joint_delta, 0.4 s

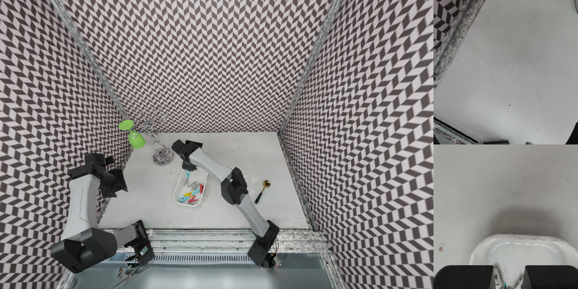R joints 0 135 133 -68 14 58, 337 82 110, 40 9 -91, -15 -98 -16, 2. L joints 79 68 69 -74 -1 -4, 175 388 177, 26 15 -96, 50 -87 0, 49. Camera -113 -88 881, 64 2 -77, 0 -100 -2

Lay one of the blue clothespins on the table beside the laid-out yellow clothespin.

R496534639382474281498 L500500500500500500499
